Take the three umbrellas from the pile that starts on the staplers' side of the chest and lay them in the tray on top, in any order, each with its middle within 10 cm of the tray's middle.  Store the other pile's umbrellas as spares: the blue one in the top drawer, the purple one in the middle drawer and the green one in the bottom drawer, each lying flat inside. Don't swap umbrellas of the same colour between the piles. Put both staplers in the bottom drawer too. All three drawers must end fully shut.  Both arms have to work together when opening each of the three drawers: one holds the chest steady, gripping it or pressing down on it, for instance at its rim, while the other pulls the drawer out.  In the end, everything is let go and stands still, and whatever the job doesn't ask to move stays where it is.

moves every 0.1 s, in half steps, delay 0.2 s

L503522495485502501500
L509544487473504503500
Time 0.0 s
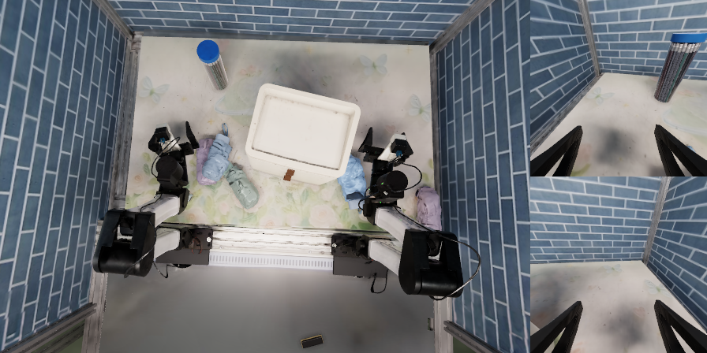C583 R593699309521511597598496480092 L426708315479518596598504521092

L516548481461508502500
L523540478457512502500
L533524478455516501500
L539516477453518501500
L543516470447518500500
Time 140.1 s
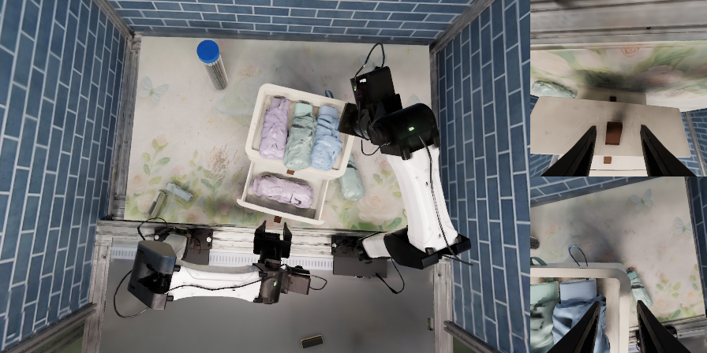C583 R556665305507593536597502476047 L505704239512576563401506512056

R504476509515500499500
R502472509515498499500
R502468509516498499500
R502466509516498499500
R502466509516498499500
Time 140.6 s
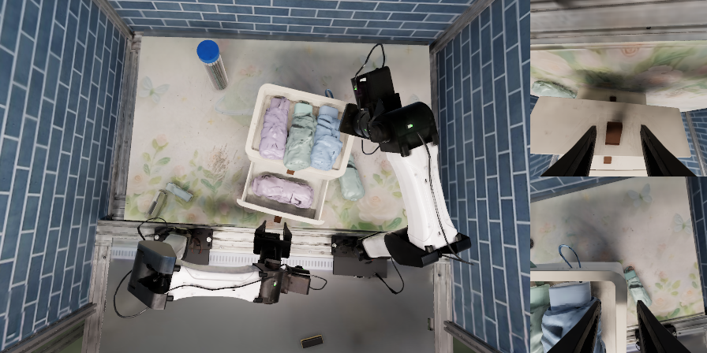C583 R557667305508594534597501475047 L505704239512576563401506512056

R502466509516498499500
R502466509516498499500
R502466509516498499500
R503468507515498499500
R504470503512500500500
R504474501510500500500
R504476501508500500500
R502478500508500500500
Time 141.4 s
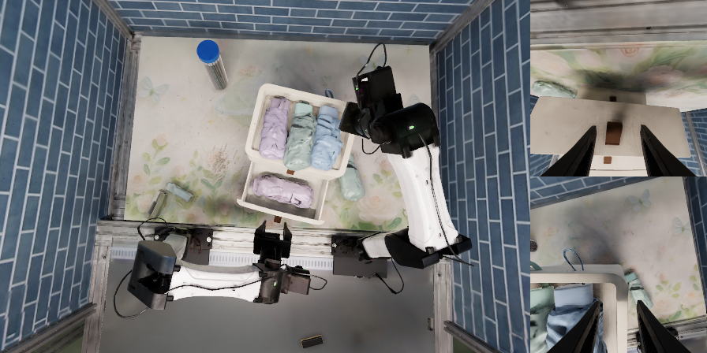C583 R557666306507593537597502475047 L505704239512576563401506512056

R502478500508500500500
R502480500508500500500
R504480501508500500500
R504480501508500500500
R504482499506498499500
R502482498506498499500
R502484498
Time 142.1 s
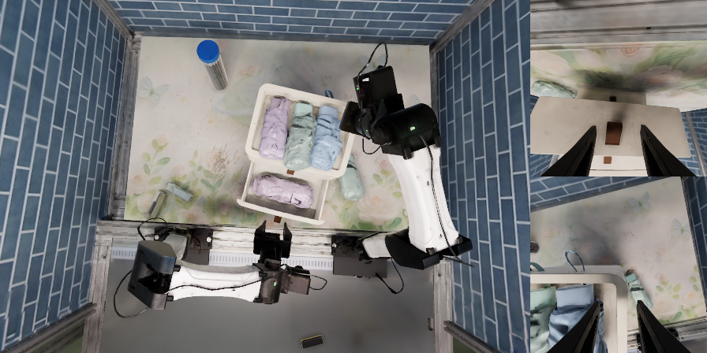C583 R557665306507592538597503475047 L505704239512576563401506512056

R502484498
R502484498
R502484498
R502484498
R502484498
R502484498
R502484498
R502484498
R502486498
R502488498
R500492500
R500496502
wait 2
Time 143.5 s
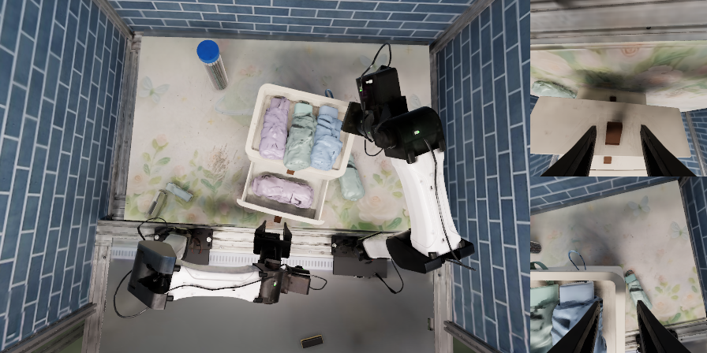C583 R557664306507592540597503475047 L505704239512576563401506512056

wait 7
L502502502498502502500
L503502505495502503500
L509502514493502505500
L516502524493502507500
L527500538493502505500
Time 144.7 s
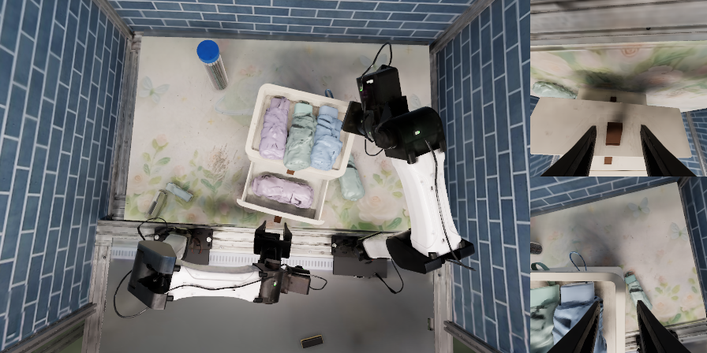C583 R557663306507591540597503475047 L505705239512577562401505513056

L536498544493504505500
L538498556493504503500
L539494569496504501500
L538494577
L537492581498506498500
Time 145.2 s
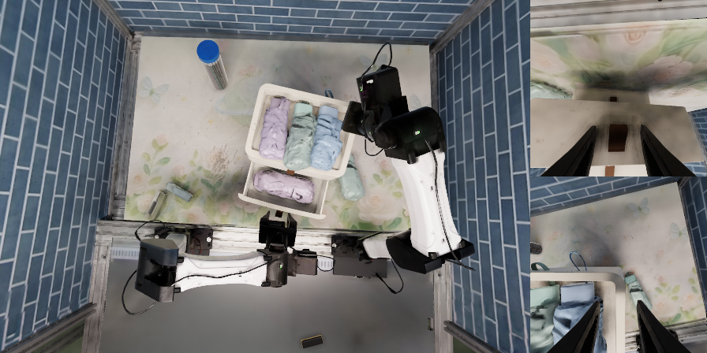C583 R557663306507591540597503475047 L508705249508580559401502510056

L535492580498506498500
L533490578
L530492555
L527494548503504496500
L524496542
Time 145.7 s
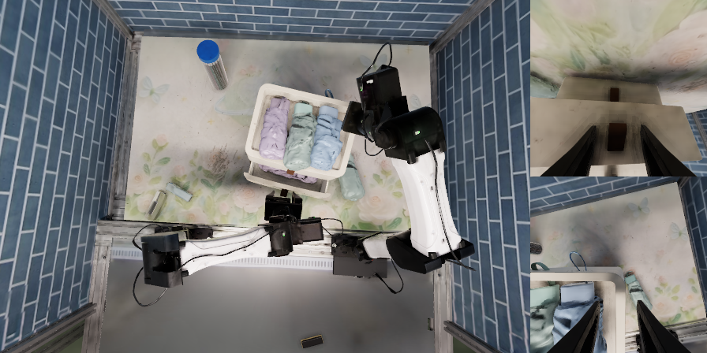C583 R557663306507591540597503475047 L512704264507581558400501510056

L523496537
L523496537
L522496535
L520498531
L519498528499500496500
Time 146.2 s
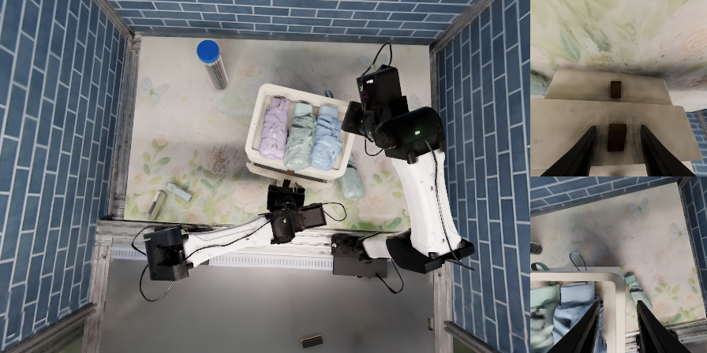C583 R557663306507591540597503475047 L513705270507581559401501510056

L519498526
L517498526
L516498524
L514498521
L512498521501498496500
